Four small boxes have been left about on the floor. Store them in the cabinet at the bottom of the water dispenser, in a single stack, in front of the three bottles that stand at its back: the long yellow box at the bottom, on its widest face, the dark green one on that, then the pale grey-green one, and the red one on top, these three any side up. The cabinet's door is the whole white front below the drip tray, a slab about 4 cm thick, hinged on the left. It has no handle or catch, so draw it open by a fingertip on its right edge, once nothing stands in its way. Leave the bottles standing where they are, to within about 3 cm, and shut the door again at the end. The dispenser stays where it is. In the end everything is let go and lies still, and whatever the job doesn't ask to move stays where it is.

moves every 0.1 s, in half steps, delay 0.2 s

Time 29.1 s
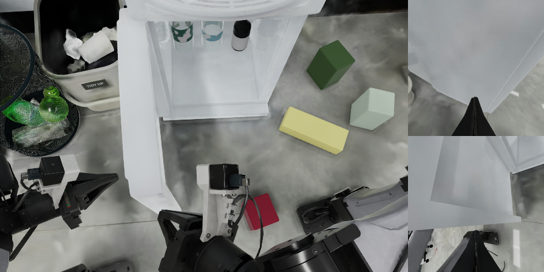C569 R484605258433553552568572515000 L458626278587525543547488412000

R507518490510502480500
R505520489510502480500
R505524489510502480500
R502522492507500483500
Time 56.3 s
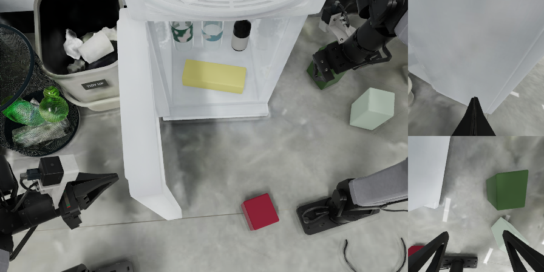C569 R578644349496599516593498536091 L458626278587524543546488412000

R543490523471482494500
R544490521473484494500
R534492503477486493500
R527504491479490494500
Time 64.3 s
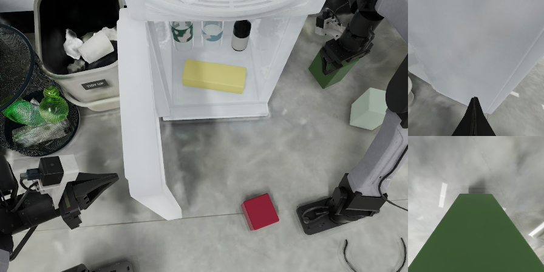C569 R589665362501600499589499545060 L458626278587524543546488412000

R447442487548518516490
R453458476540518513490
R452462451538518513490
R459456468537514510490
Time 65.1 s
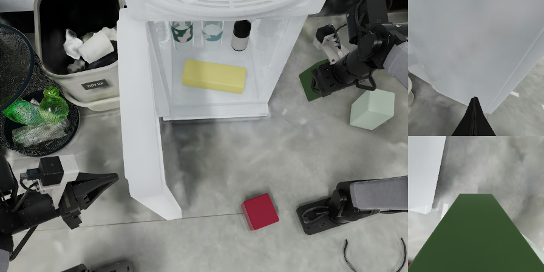C569 R575655343496596528594494534060 L458626278587524543546488412000

R474456474541522510490
R471460471545524511490
R467462462547524511490
R457454467551524517490
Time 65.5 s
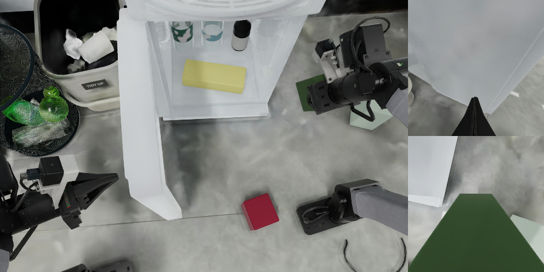C569 R570652332497592540595491529060 L458626278587524543546488412000

R450450478555526520490
R455456489550526520490
R449454498551526527490
R442450506551528533490
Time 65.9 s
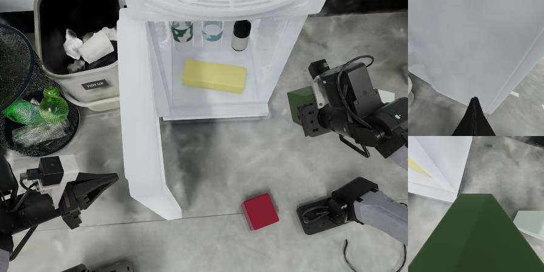C569 R562650322495584555596488527060 L458626278587524543546488412000

R436448507550524535490
R430446511550524537490
R425450514547524538490
R418452512547522538490
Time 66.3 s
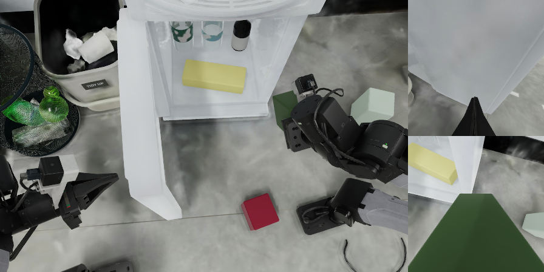C569 R551648317490573567596490525060 L458626278587524543546488412000

R435460515540520534490
R436452521540518534490
R431442524542516537490
R412436523545512538490
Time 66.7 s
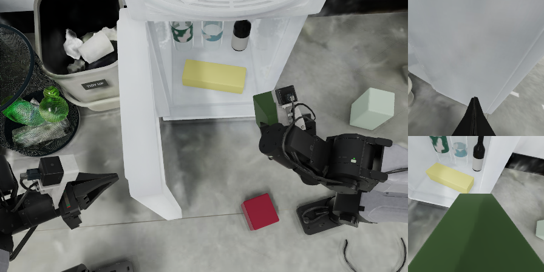C569 R539647315487562577597491523060 L458626278587524543546488412000

R426438521538512536490
R434428542540516536490
R437420561542518535490
R432414570543518531490
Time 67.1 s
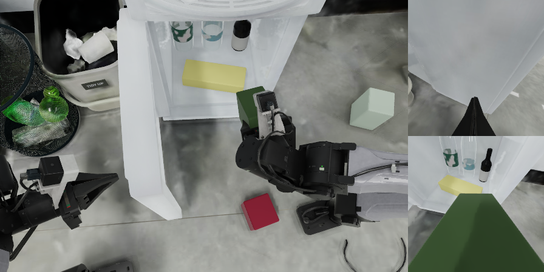C569 R529646317485551585597491522060 L458626278587524543546488412000

R434412579545520531490
R439408584546520536490
R449410585544522535490
R456408583542522537490
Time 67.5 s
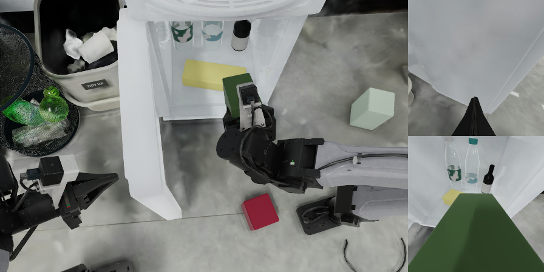C569 R520645325488539591598491517060 L458626278587524543546488412000

R459406578542520537490
R462408575542520537490
R468412570542518537490
R470414568540518536490
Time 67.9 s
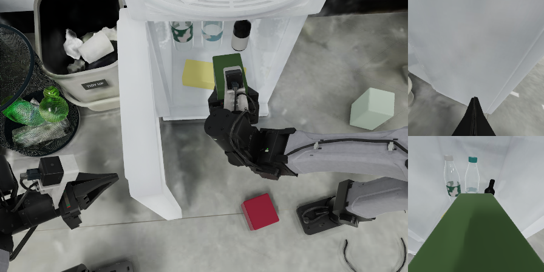C569 R513642337493526596599493509060 L458626278587524543546488412000

R475416566540518536490
R478420564540516536490
R481434561540516536490
R484446558538514536490
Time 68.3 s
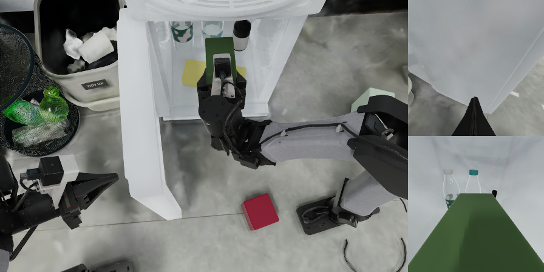C569 R509641346498515599600495503060 L458626278587524543546488412000

R486470548534510535490
R491488539531508532490
R495482524525506530490
R498482514520502526490
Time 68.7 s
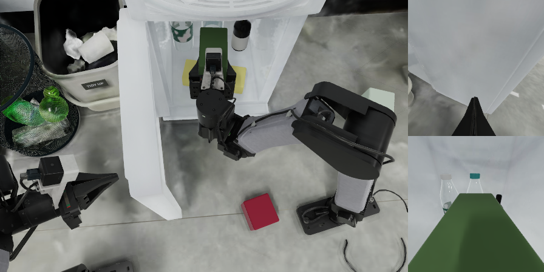C569 R504645356504502600600500496060 L458626278587524543546488412000

R502476509516500525490
R502482507512500522490
R500492506510500517490
R500492506510500517490
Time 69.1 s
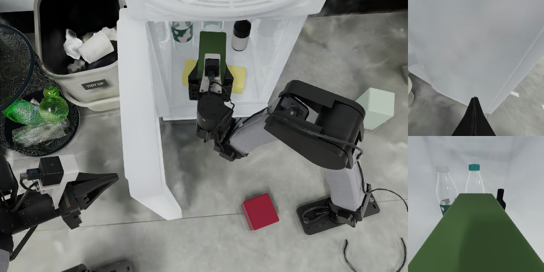C569 R504650358505499600600502495060 L458626278587524543546488412000

R499486504508500515490
R499482504507500512490
R498478501506498510490
R498484501504498507490
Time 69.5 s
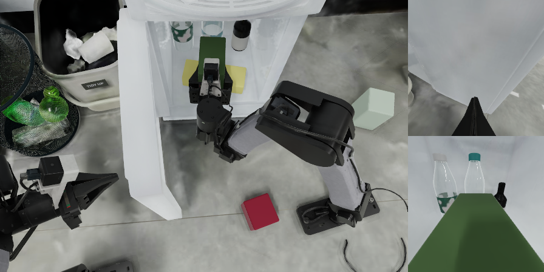C569 R504655358506501600600499494060 L458626278587524543546488412000

R498490499503500503490
R498494499502500501490
R498494499
R498492499
R498490499
R500490500
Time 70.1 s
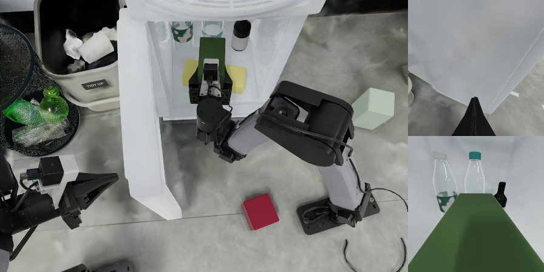C569 R504655358506501600600498494060 L458626278587524543546488412000

R499490502
R499490502
R499490502
R499490502
R499490502
R498490499
R498490499
R498490499
R499490502
R499490502501500504531
R499490502501500504531
R500492500501500504525
R500492500
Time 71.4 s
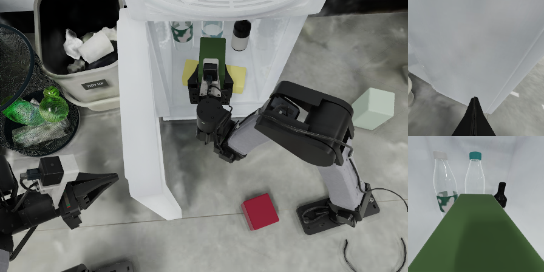C569 R504655358506501600600498494076 L458626278587524543546488412000

R498492499
R500492500
R506486471502504507500
R512480443504508509500
R518476422503510511500
R516476407502506509500
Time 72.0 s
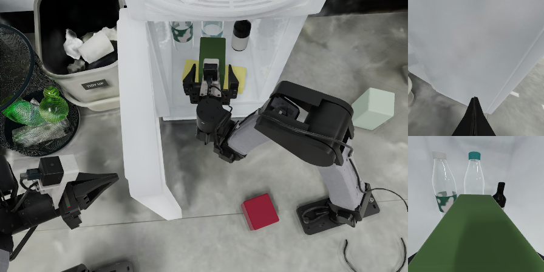C569 R505656357507501600600497493089 L458626278587524543546488412000

R516470407502504509500
R515468423504504509500
R523480427498498501500
R531492428490490491500
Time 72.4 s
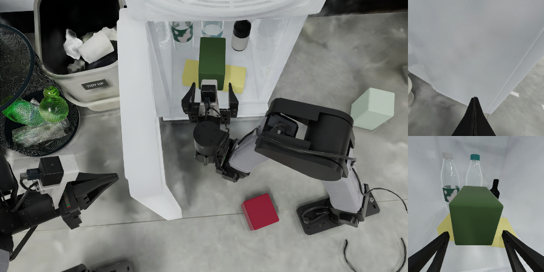C569 R504656343507502600600494493089 L458626278587524543546488412000

R543494437483484485500
R547496453480478484500
R558506471476480481500
R563518476471478477500
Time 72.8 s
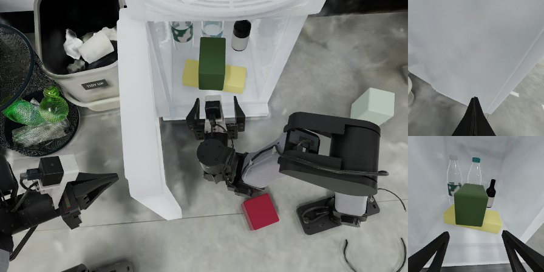C569 R508654332502506600599488499089 L458626278587524543546488412000

R569524478468478474500
R577526478466480474500
R583530478463478471500
R584534474459476468500
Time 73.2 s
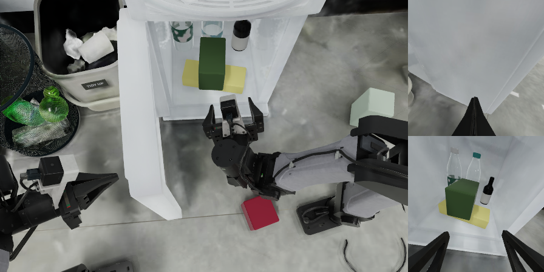C569 R517652329493517598597479511089 L458626278587524543546488412000

R581538471455472467500
R580544467454470464500
R580544467451466461500
R579542464449462461500
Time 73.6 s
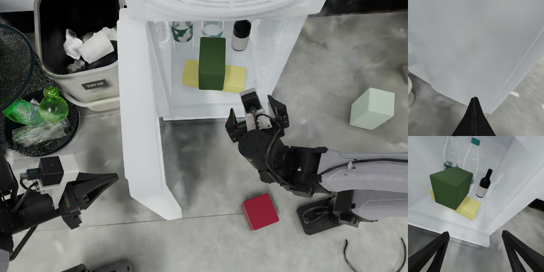C569 R529650327486532594593472524089 L458626278587524543546488412000

R581532465450458463500
R575520463451454467500
R569504461451450474500
R561496459452448478500
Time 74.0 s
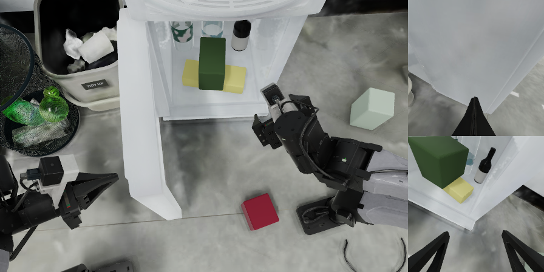C569 R543651327482553583585465540089 L458626278587524543546488412000

R560502457452448480500
R556506456449446483500
R555504459450448486500
R551498467456448487500
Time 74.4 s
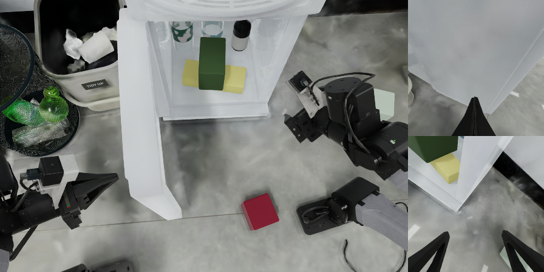C569 R559649327482571568575466556089 L458626278587524543546488412000

R524502467466454495500
R525498470470456496500
R537492473470458496500
R538484482476468497500
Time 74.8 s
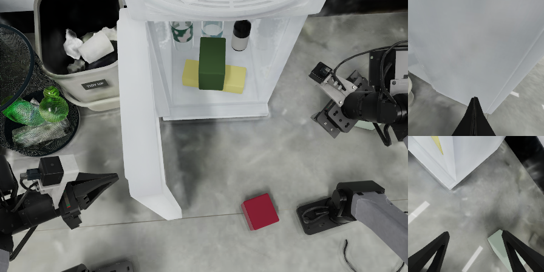C569 R572649327481586547563474573089 L458626278587524543546488412000

R545486481474466495500
R546490478472464496500
R543490479472468496500
R550492477472470496500
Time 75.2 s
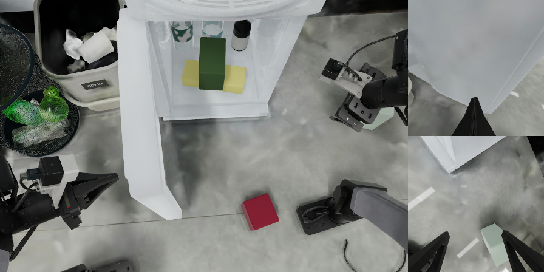C569 R580648328482592535554479582089 L458626278587524543546488412000

R556492470469470493500
R561492469469474491500
R563494474468476489500
R565496477467476491500
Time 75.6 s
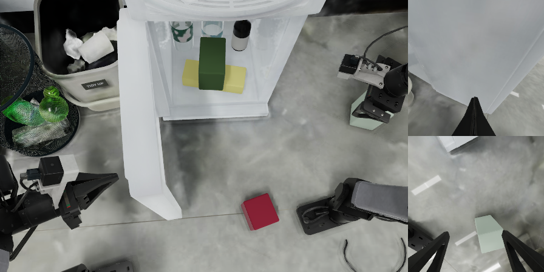C569 R594647330485597519541488590089 L458626278587524543546488412000

R566496481469478491500
R543496475476484495500
R524508474480488498500
R513518477483494501500
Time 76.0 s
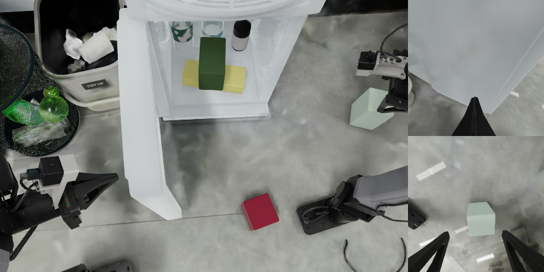C569 R606647333491599507532496595089 L458626278587524543546488412000

R513524483484498504500
R512524487487500503500
R510518493491500502500
R509514496
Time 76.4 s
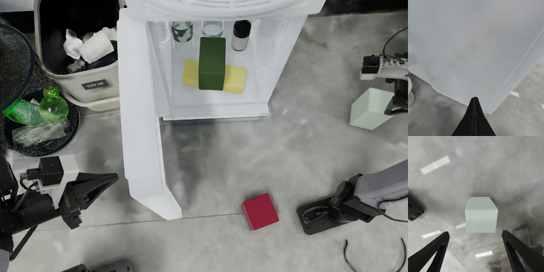C569 R610649332493600501529501596089 L458626278587524543546488412000

R507510496
R502506501499502502500
R496500505504502501500
R495498509506500502500
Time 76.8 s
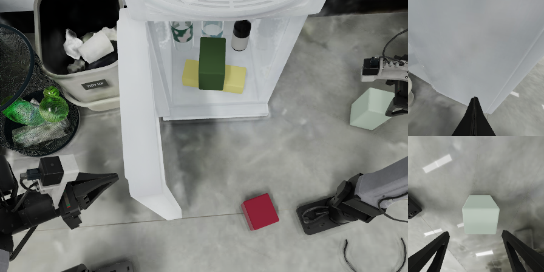C569 R612652333493600498528504596089 L458626278587524543546488412000

R493498510506500502500
R493498504
R492498500
R490498497
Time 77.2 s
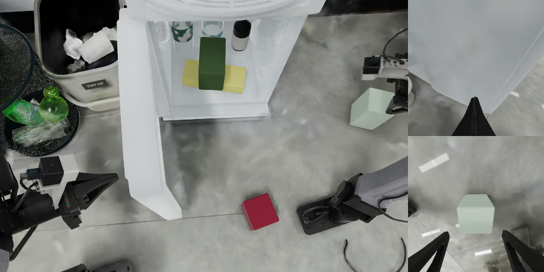C569 R613653334495600501528501596089 L458626278587524543546488412000

R489498495
R489498495
R489498495
R490498493
R490498493
R490498493
R489498495
R489498495
R490498493
R490498493
R478526496502502509500
R467554499503502511500
R465560498503502513500
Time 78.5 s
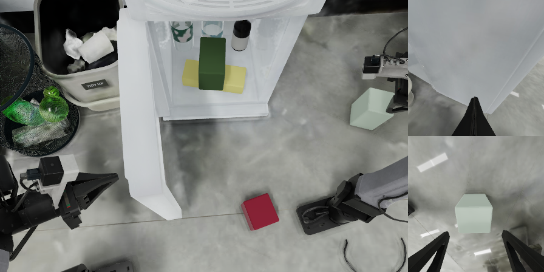C569 R614653335495600502528499596089 L458626278587524543546488412000

R466568503503502511500
R473572509504504509500
R476562506502504509500
R477558506502504509500
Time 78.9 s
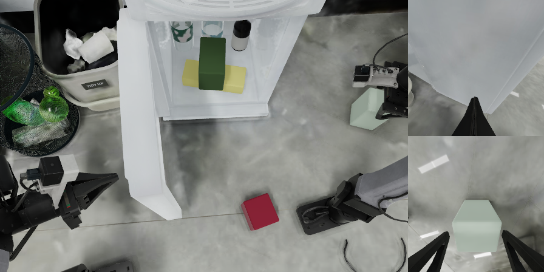C569 R611662334493600502527500596089 L458626278587524543546488412000

R479554507504504507500
R479542502502504507500
R479528500500506506500
R481512501500506506460
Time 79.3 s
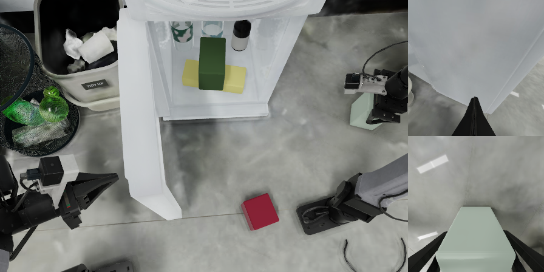C569 R610671335492600502526500596089 L458626278587524543546488412000

R480508496500506508460
R479508492498506508460
R479508492498506508460
R480508490497506510460
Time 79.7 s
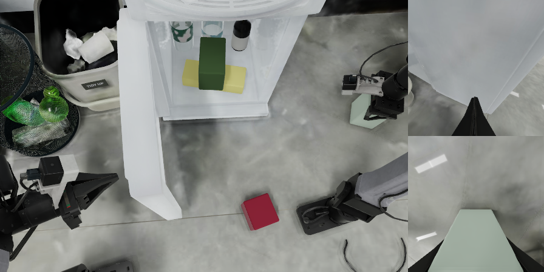C569 R610672336493600504526498596065 L458626278587524543546488412000

R479508492497506510460
R478484490495506509490
R477458485495506509490
R477436487497504510490
R477418485498504508490
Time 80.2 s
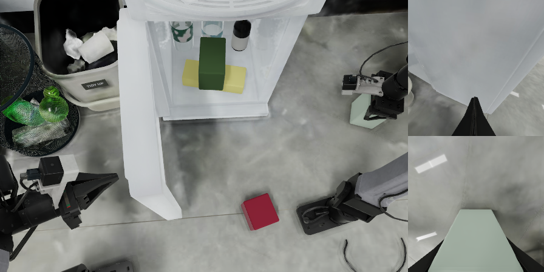C569 R610672336493600503526499596065 L458626278587524543546488412000

R480436482498504506490
R483460479496504505490
R486482477493504504490
R491490481493502502490
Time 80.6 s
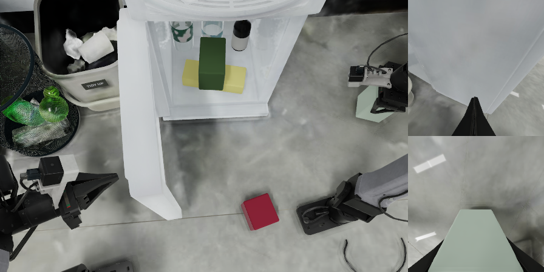C569 R611664338493600505527497596065 L458626278587524543546488412000

R494492484494502500490
R494492484494502500490
R492492483496502501490
R492492485495502503490
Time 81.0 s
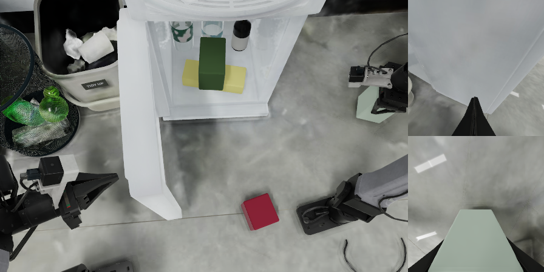C569 R611664337494600504526498596065 L458626278587524543546488412000

R492492485495504503490
R492492485495502503490
R492492485495502503490
R492492485495502503490
R492492485495502503490
R492492485495504503490
R492492485495502503490
R493492488
R494492490
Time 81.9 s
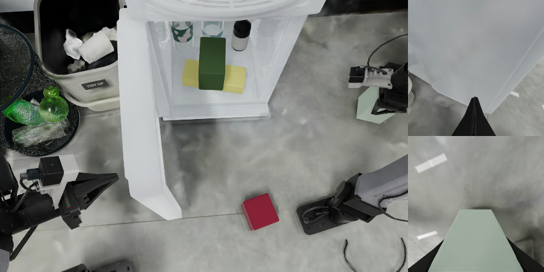C569 R611664336494600503526499596065 L458626278587524543546488412000

R494492492
R494492492
R495492495
R497492495
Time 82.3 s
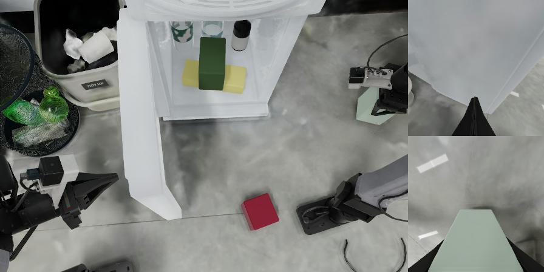C569 R611664336493600502526500596065 L458626278587524543546488412000

R497492497
R497492497
R497492497
R497492497
R497492497
R497492497
R498492499
R498494499
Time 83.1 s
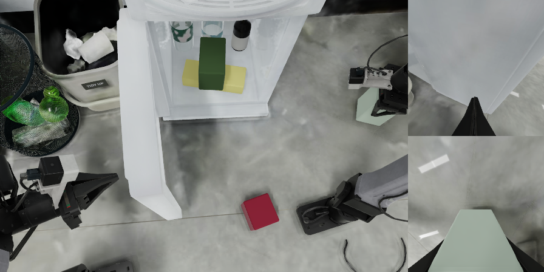C569 R610664335493600501526501596065 L458626278587524543546488412000

R499494502
R498494499
R498494501
R498494501
R500494500
R500494500
R498494501
R499494502
R499494502
R470484502510510507490
R441476502517518513490
R427474500520522518490
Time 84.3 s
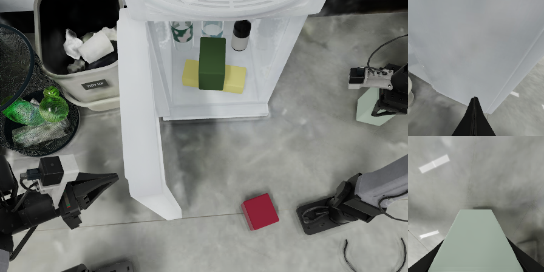C569 R610663335493600501527501596065 L458626278587524543546488412000

R414478496522522525490
R409482497521526527490
R407482499523526527490
R405476504528524527490
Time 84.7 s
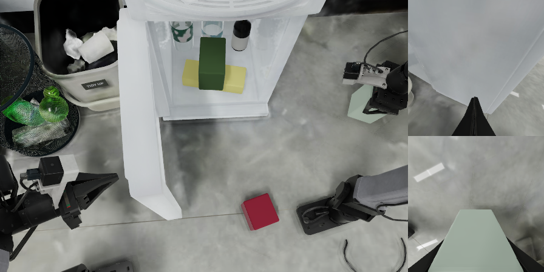C569 R601658334488599511535494594065 L458626278587524543546488412000

R409472507530524527490
R409472507529524529490
R430480513525520524490
R430478513524520525490
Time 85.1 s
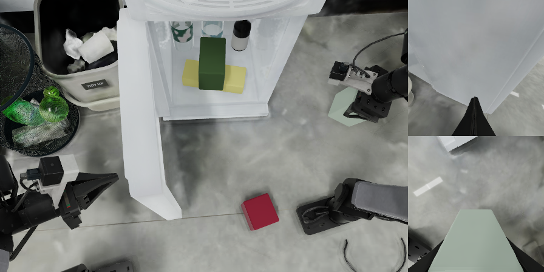C569 R587653330481596522544488589065 L458626278587524543546488412000

R425474514528520527490
R414466509532520528490
R435472515526516524490
R432462518532522526490
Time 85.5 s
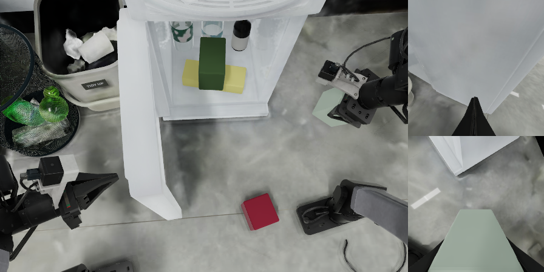C569 R576649327475591532551484584065 L458626278587524543546488412000

R424456520537526529490
R409444514545528533490
R415430520550534537490
R425426529548540543490
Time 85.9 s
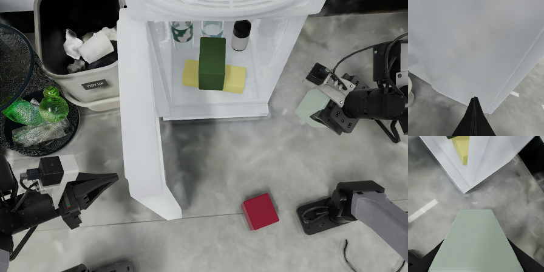C569 R564644323469584544557479580065 L458626278587524543546488412000

R428424534545542546490
R429418536545540552490
R427410538546540557490
R425410539546538559490
